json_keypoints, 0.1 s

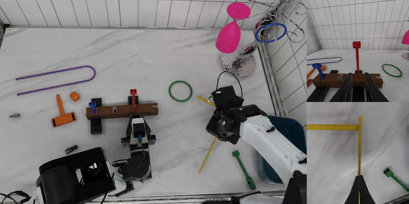R 257 -278 59, 18 -13 -98, -53 -85 2, 4. L 286 11 131, 99 10 4, 10 -100 -1, 26. Camera 0 11 849, 42 -7 -90, -3 -100 6
{"right": {"points": [235.3, -261.6, 175.9, 262.9, -267.5, 58.6, 250.3, -287.8, 59.1]}, "left": {"points": [166.4, -0.7, 126.1, 288.0, -12.3, 130.4, 283.5, 33.9, 130.7]}}

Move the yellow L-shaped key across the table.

{"right": {"points": [220.5, -248.5, 164.0, 248.5, -261.7, 47.6, 235.8, -277.2, 48.0]}, "left": {"points": [166.4, -0.6, 126.3, 288.0, -12.4, 130.6, 283.5, 34.3, 130.9]}}
